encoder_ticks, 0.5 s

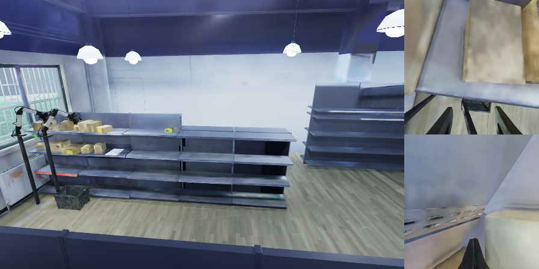R joints -24 128 96 -19 -10 43, 538 -437 81, 65 -10 -76, -70 -48 -53, 0. L joints -57 105 81 -42 -26 -64, 294 -90 141, 57 -8 -82, 16 -97 20, 49. Camera -2938 -3084 1066, 95 10 -30, 10 -99 0
1777,3502,3141,1836,1938,2535,0,1399,3242,2970,1572,1752,1317,49

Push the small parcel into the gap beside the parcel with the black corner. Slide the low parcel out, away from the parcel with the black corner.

1778,3502,3143,1813,1944,2547,0,1437,3188,3081,1371,1697,1292,50
